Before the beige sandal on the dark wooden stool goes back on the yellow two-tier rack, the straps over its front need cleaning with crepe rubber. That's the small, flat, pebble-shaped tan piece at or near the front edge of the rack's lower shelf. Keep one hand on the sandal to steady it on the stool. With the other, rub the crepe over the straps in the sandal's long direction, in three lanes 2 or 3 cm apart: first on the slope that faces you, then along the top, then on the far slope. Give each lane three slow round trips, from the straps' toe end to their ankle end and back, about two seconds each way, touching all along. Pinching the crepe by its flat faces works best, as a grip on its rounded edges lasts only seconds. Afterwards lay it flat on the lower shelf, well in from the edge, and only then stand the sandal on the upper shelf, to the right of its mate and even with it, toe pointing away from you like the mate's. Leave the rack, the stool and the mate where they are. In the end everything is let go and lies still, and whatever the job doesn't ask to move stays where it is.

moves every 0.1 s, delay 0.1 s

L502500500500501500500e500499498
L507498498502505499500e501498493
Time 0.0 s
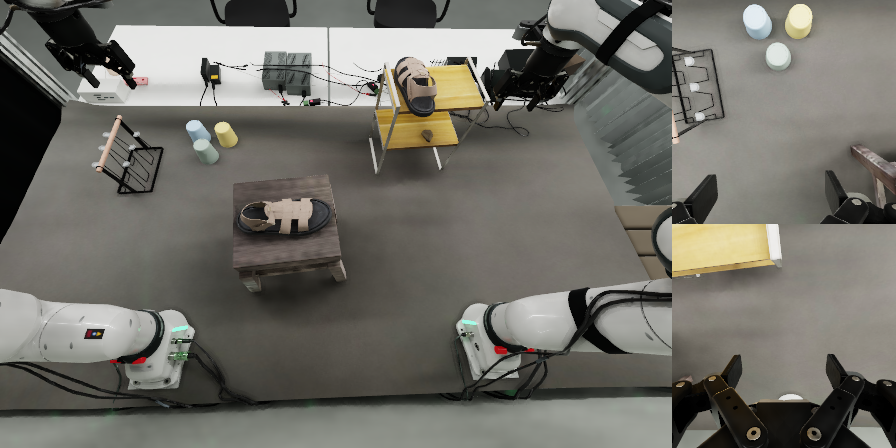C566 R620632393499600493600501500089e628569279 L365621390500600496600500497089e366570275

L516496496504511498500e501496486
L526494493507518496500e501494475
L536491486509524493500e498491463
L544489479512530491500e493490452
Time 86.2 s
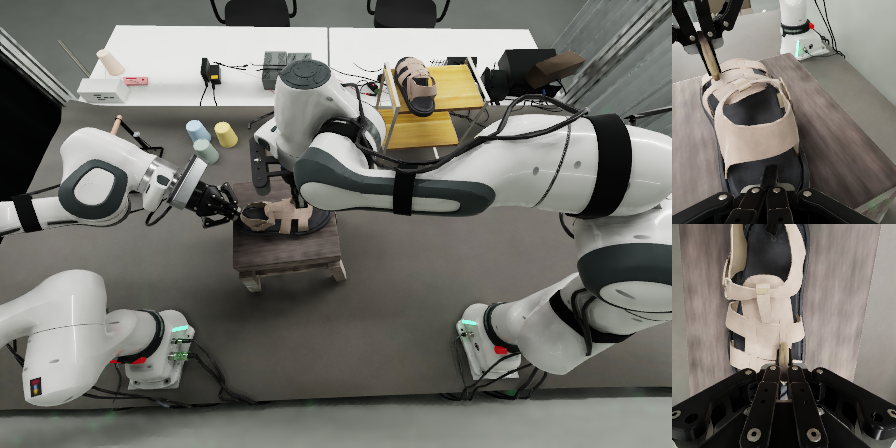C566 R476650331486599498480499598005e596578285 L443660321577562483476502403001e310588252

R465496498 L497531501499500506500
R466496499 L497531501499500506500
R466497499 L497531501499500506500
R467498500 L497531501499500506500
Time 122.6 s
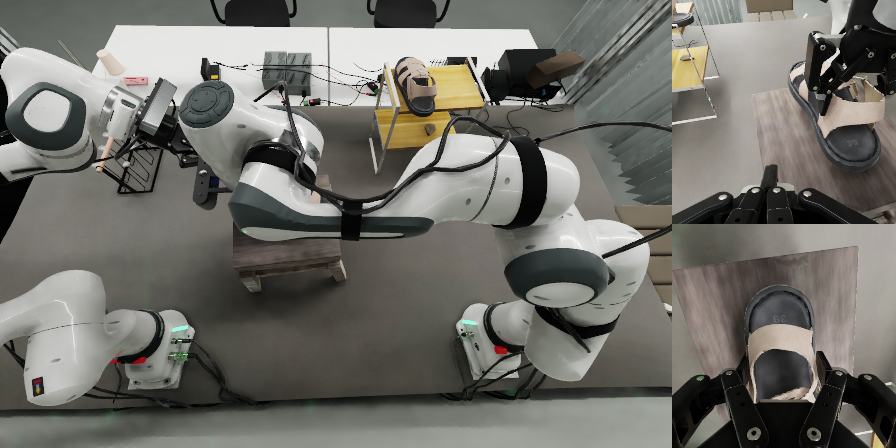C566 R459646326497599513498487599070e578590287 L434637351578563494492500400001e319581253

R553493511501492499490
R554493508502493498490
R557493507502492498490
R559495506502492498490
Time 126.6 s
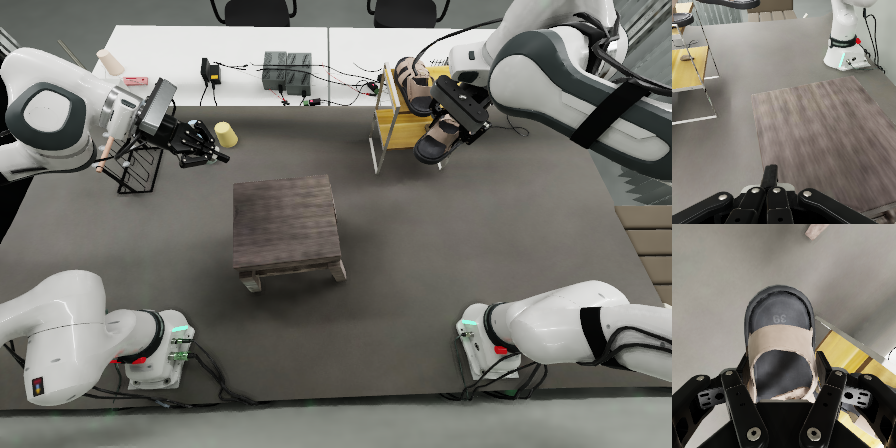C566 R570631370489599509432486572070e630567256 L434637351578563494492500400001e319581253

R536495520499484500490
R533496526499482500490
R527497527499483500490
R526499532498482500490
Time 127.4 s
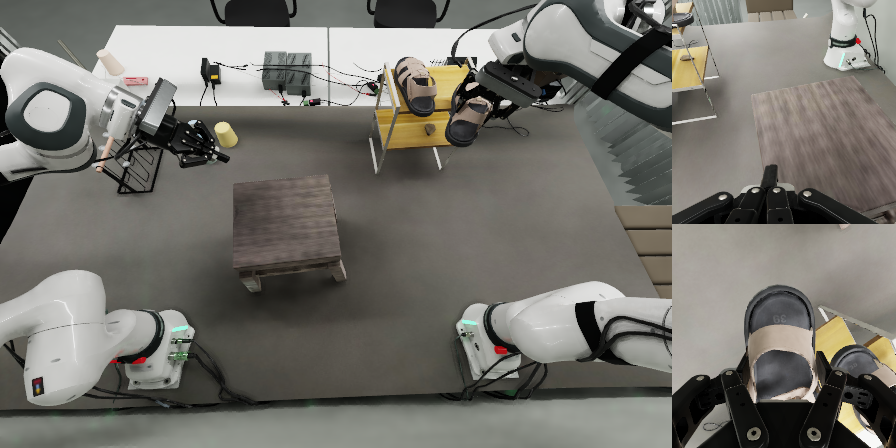C566 R589630386487599506412486545070e630567266 L434637351578563494492500400001e319581253

R514499535498485500490
R511500540498486500490
R508501543498487500490
R506501541498488500490
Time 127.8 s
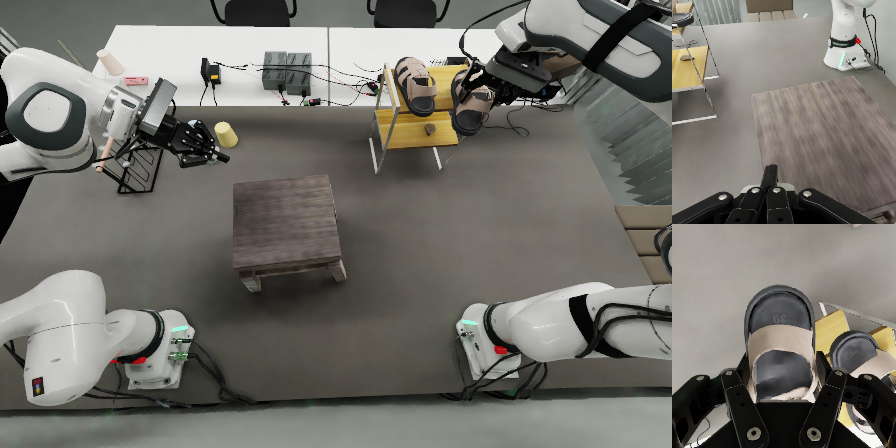C566 R594631397486599504406486532070e627569277 L434637351578563494492500400001e319581253

R503503544498490500490
R500504547498490500490
R499503545498491500490
R497505546498492500490
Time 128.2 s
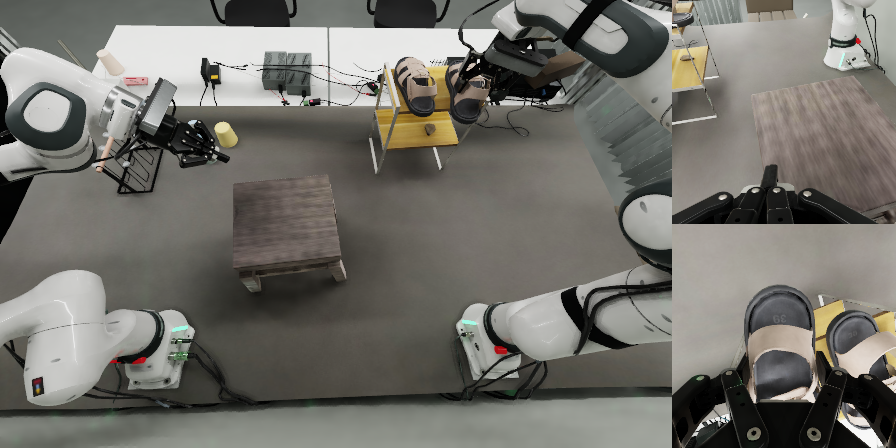C566 R595632409486599502404486522070e623573290 L434637351578563494492500400001e319581253

R497506544498493500490
R497504535498494500490
R498506530499495500490
R498506525499496500490
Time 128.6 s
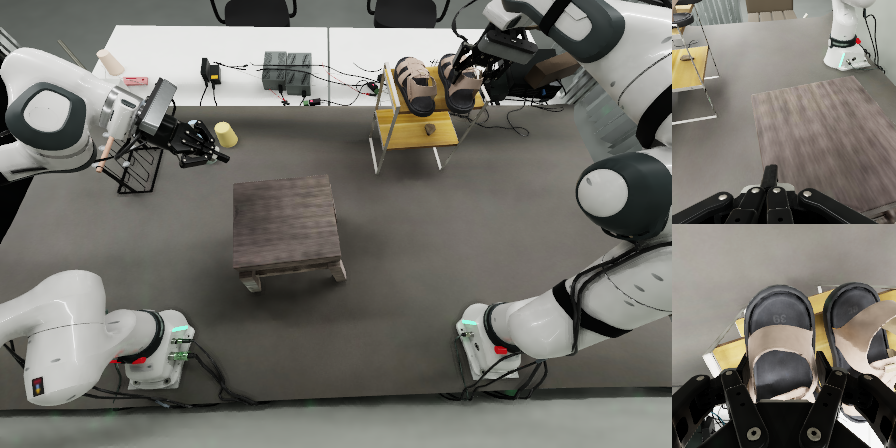C566 R594635421486599500402486517070e620579303 L434637351578563494492500400001e319581253

R498504518499496500490e504518526
R498506512499497500490e507513519
R501507508
R506506504
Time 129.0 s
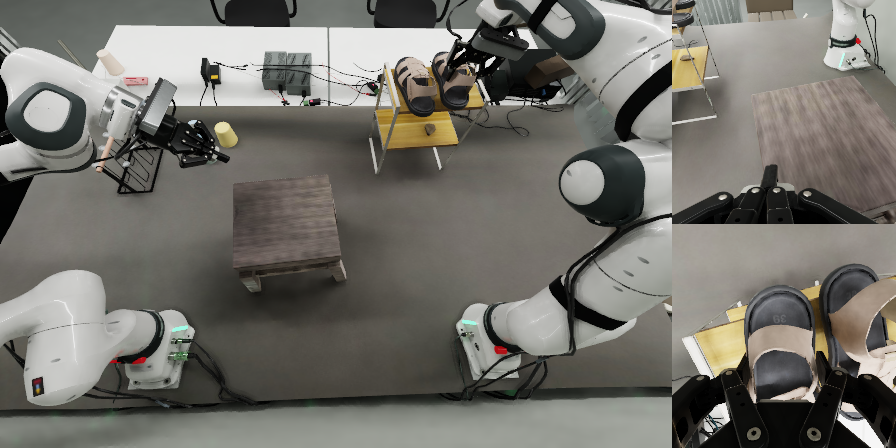C566 R592637427485599500402485513070e620584309 L434637351578563494492500400001e319581253

R506507502
R504507501
R504508501
R504509501
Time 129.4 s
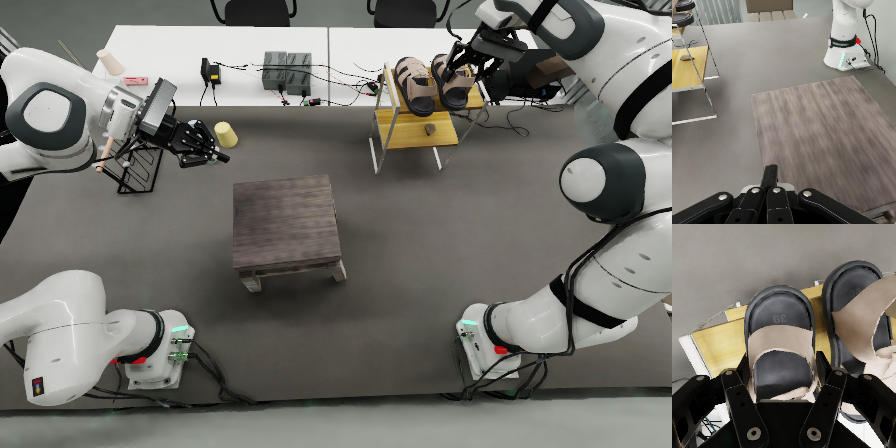C566 R592639427484599499402484513070e621585311 L434637351578563494492500400001e319581253

R505510500e508499500
R505509499e510498499
R505508498
R505507498
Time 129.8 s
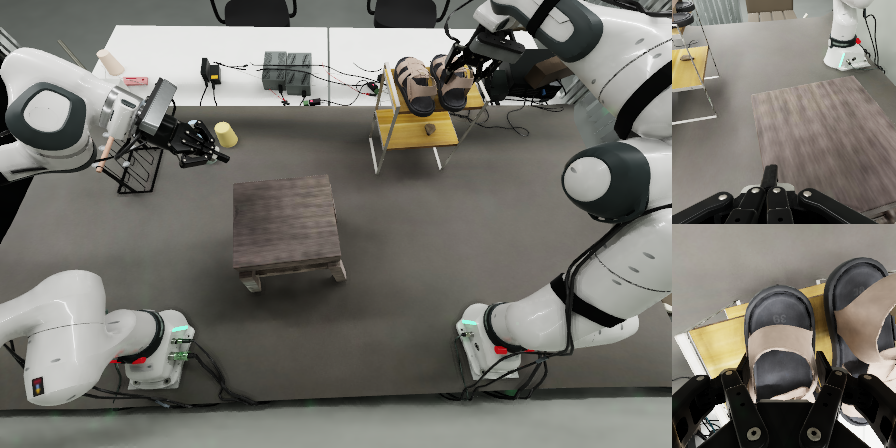C566 R592640428485599499402485512070e622585311 L434637351578563494492500400001e319581253

R504507498
R504508497500501497490
R504508497500501497490
R504507497
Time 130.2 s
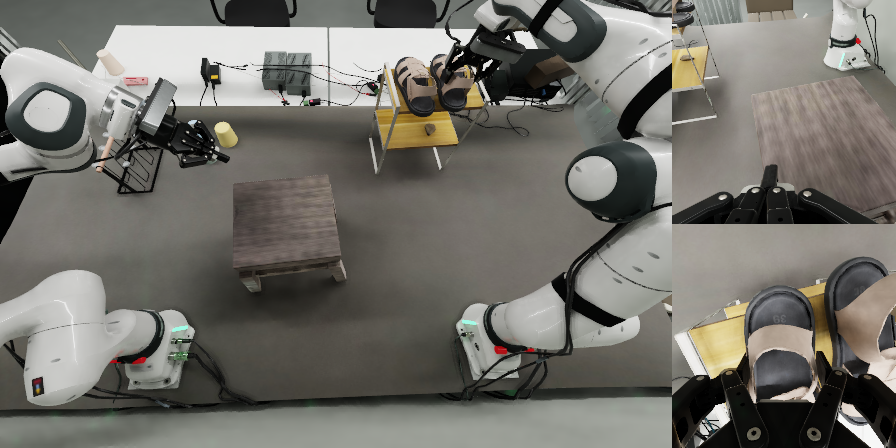C566 R592640428485599499402485512070e623585311 L434637351578563494492500400001e319581253

R504505497
R505504497
R505504497
R505504497
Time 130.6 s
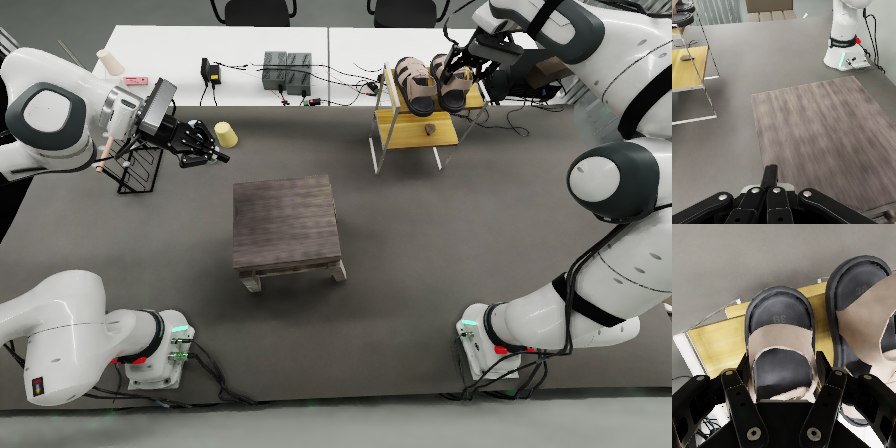C566 R592641428485599500402485512070e623585311 L434637351578563494492500400001e319581253

R505504497
R505504497
R504504497
R504504497498500499519
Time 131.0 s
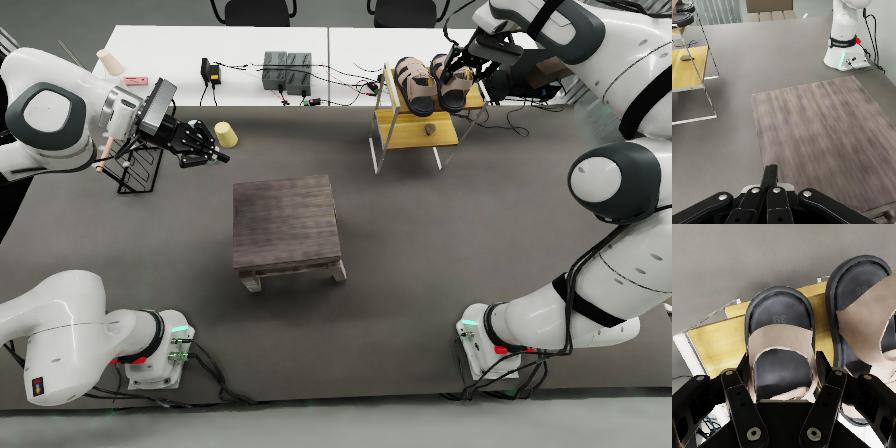C566 R592641428485599500402485512070e623584311 L434637351578563494492500400001e319581253

R505504497498500499519
R505504497498500499519
R503503497498500499513
R500499498
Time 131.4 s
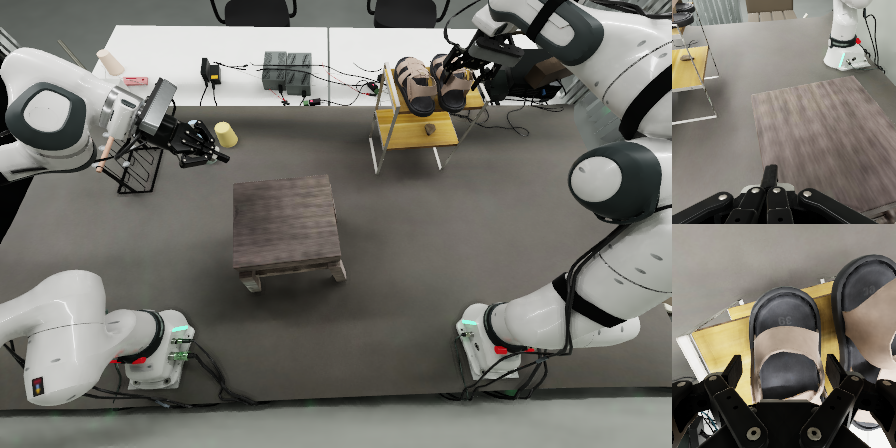C566 R593643428486599499402487513088e623584311 L434637351578563494492500400001e319581253

R497496499
R497496499
R497496499
R498496500
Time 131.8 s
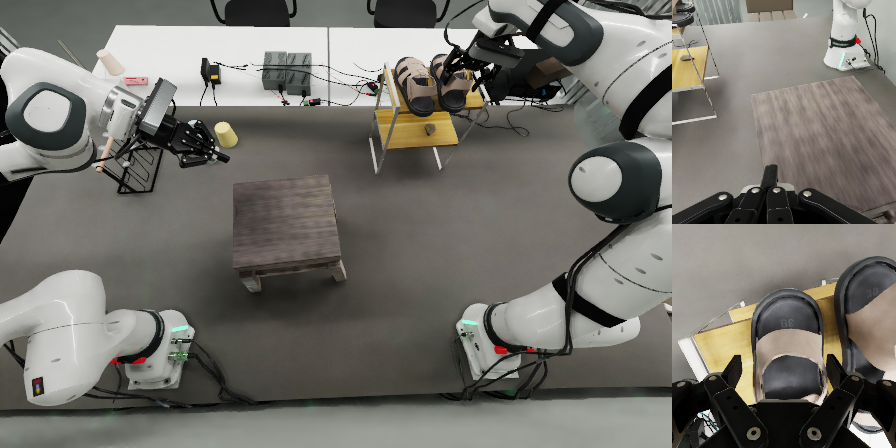C566 R594643427487599499402487513089e623584311 L434637351578563494492500400001e319581253

R498496501
R498497502
R499495501
R500494501
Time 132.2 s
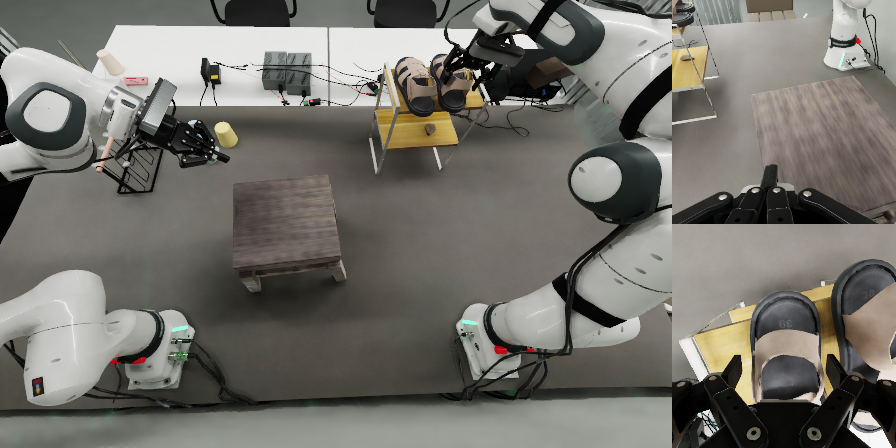C566 R593642427487599499402487513089e623584311 L434637351578563494492500400001e319581253

R502487499
R503481498
R505472496501502500500
R506467494501503500500
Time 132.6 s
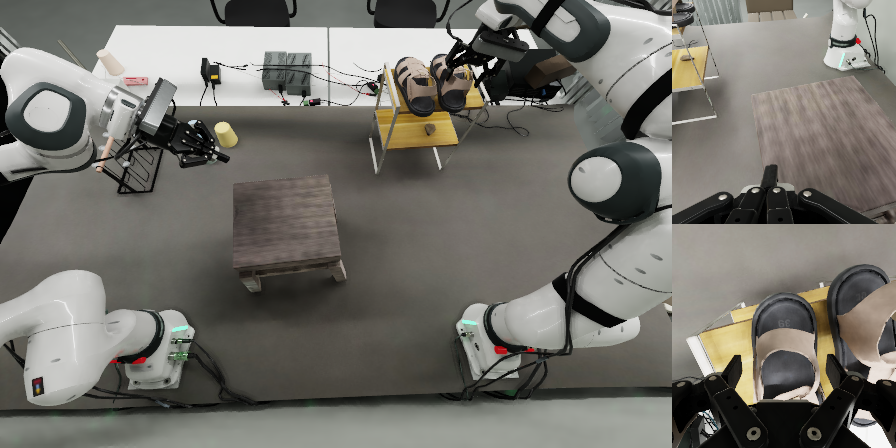C566 R593638426487599498402487513089e623584311 L434637351578563494492500400001e319581253

R507465490501507500500e508494493
R508464486500510500500e509491489
R508469484500513501500
R508473483500515501500
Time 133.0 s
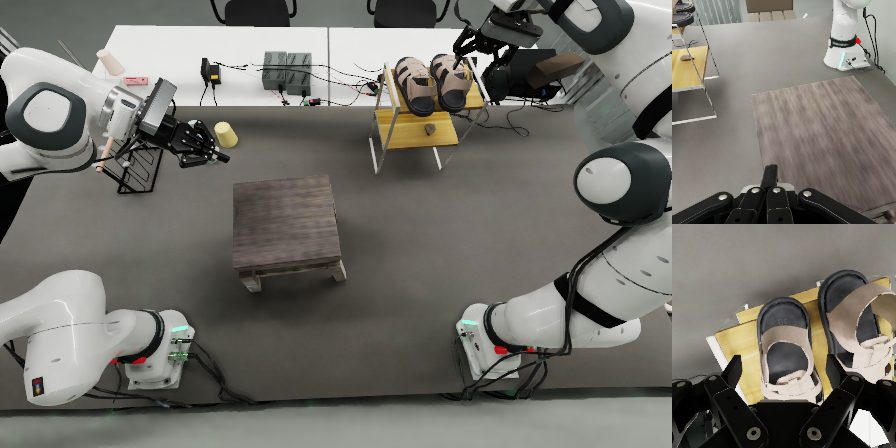C566 R594627424487599500403487519089e624583309 L434637351578563494492500400001e319581253

R507482485500512500500
R504489487500510500500
R503497490499506500500
R503503492499503501500
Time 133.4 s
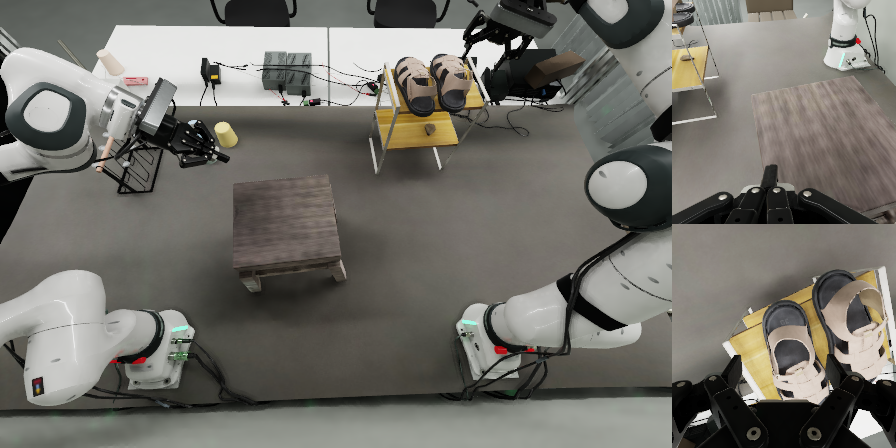C566 R596620421487599502406487531089e625581306 L434637351578563494492500400001e319581253

R502506493
R502506494
R502505494
R502504495
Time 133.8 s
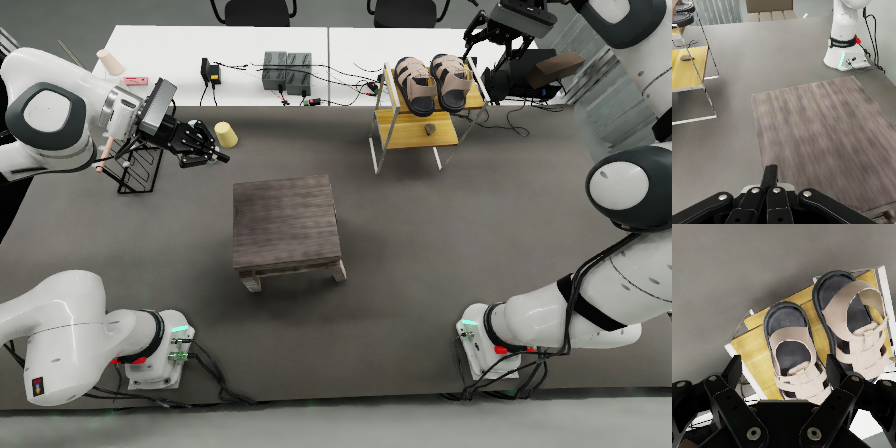C566 R596620420487599502406487532089e625581306 L434637351578563494492500400001e319581253

R501503495
R499502497
R498502498
R497501499
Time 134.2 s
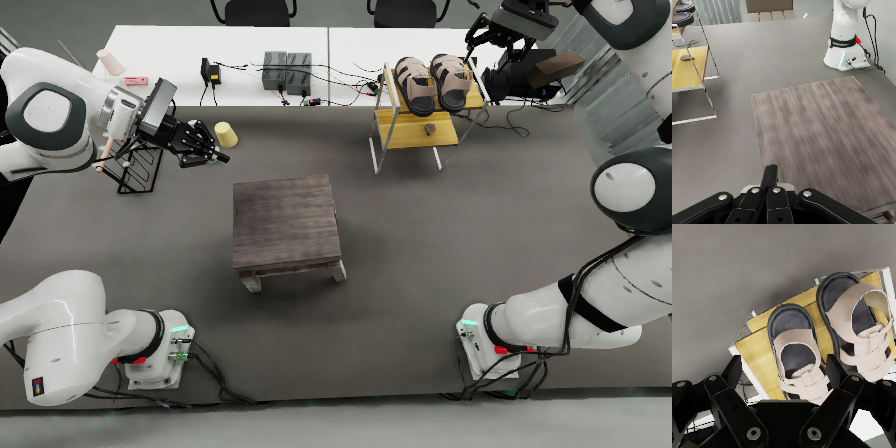C566 R597621419487599502406487533089e626580304 L434637351578563494492500400001e319581253

R498501501
R498500501
R499500502
R500499502
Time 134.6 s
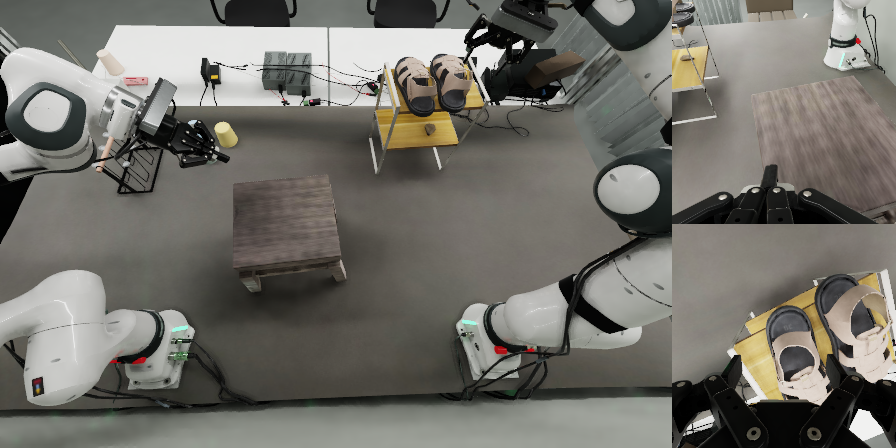C566 R597621418486599502407487533089e626579303 L434637351578563494492500400001e319581253

hold
hold
hold
hold
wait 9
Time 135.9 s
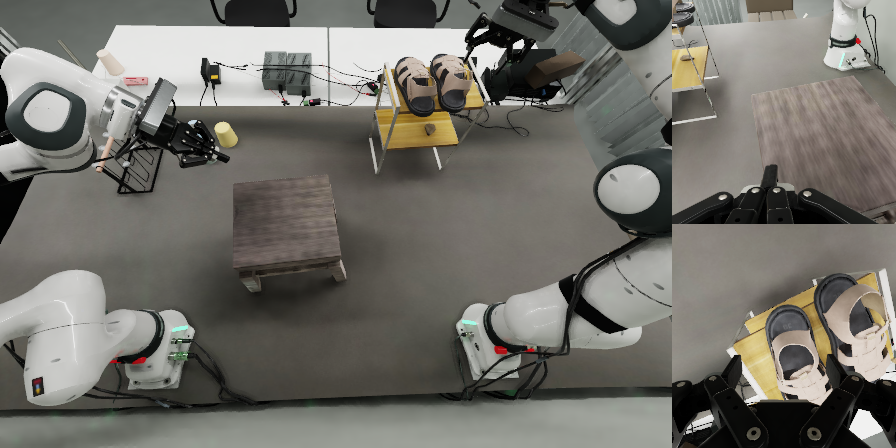C566 R597620419486599502407486533089e626579303 L434637351578563494492500400001e319581253

hold
hold
hold
hold
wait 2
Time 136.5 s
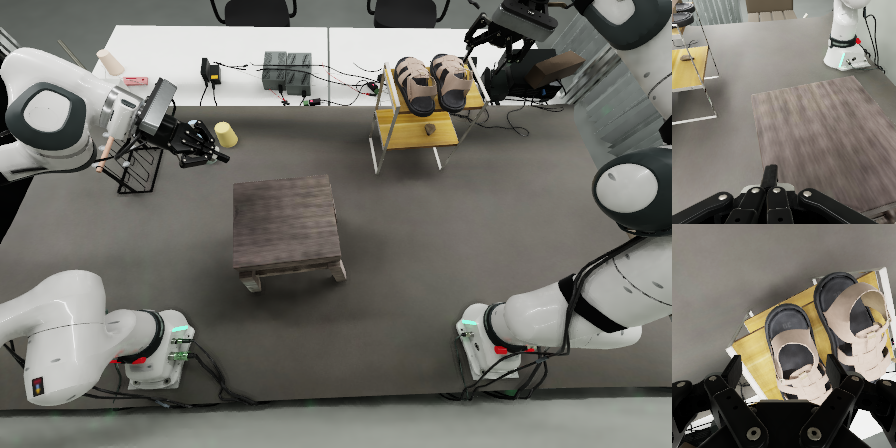C566 R597621419486599502407486533089e626579304 L434637351578563494492500400001e319581253

hold
hold
hold
hold
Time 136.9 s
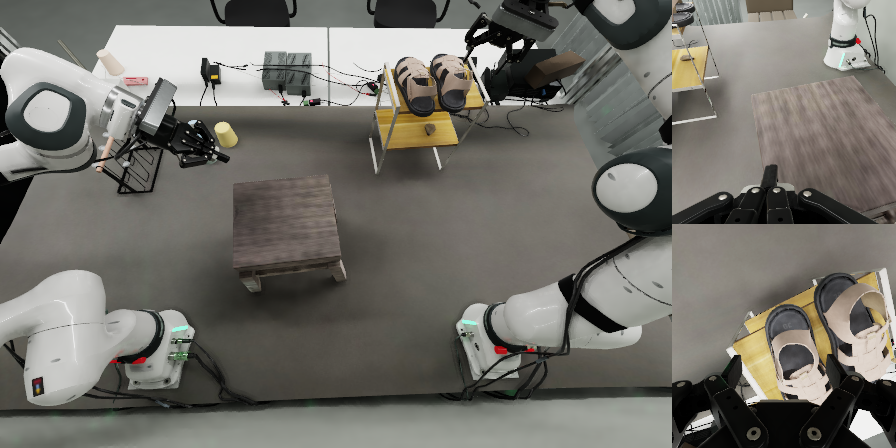C566 R597621419486599502407486533089e626580304 L434637351578563494492500400001e319581253

hold
hold
hold
hold
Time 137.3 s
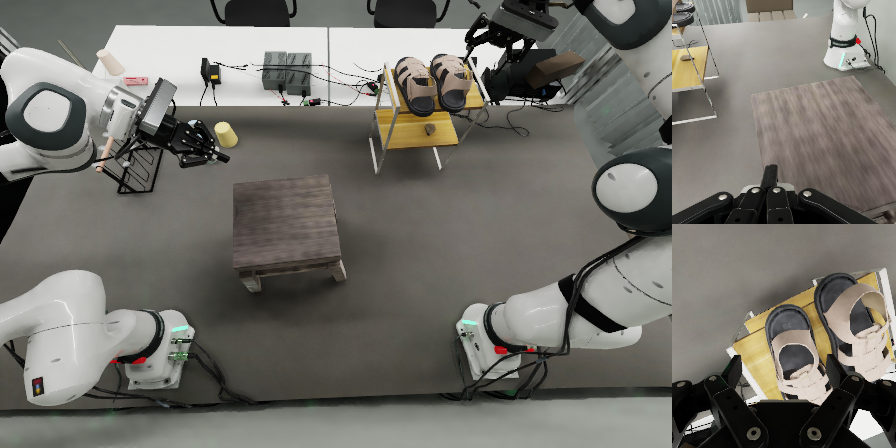C566 R597621419486599502407486533089e626580304 L434637351578563494492500400001e319581253

done
